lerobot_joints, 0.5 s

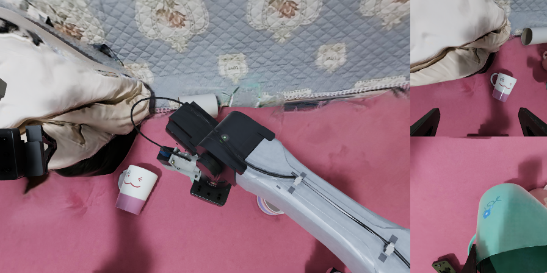R joints 44 101 93 -78 -4 -21, 237 -8 188, 0 9 -100, 91 -42 -4, 5. L joints 13 79 102 -86 7 11, 278 292 355, 48 -1 -88, 0 -100 1, 92. Camera 109 12 744, 40 -3 -92, -6 -100 0
{"right_j1.pos": 43.8, "right_j2.pos": 101.0, "right_j3.pos": 92.7, "right_j4.pos": -77.9, "right_j5.pos": -3.9, "right_j6.pos": -21.5, "right_grip.pos": 5, "left_j1.pos": 12.7, "left_j2.pos": 78.6, "left_j3.pos": 101.8, "left_j4.pos": -85.6, "left_j5.pos": 6.6, "left_j6.pos": 11.0, "left_grip.pos": 100}

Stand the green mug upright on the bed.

{"right_j1.pos": 50.1, "right_j2.pos": 108.7, "right_j3.pos": 88.8, "right_j4.pos": -84.4, "right_j5.pos": 4.6, "right_j6.pos": -16.3, "right_grip.pos": 0, "left_j1.pos": 12.7, "left_j2.pos": 78.6, "left_j3.pos": 101.8, "left_j4.pos": -85.6, "left_j5.pos": 6.6, "left_j6.pos": 11.0, "left_grip.pos": 100}
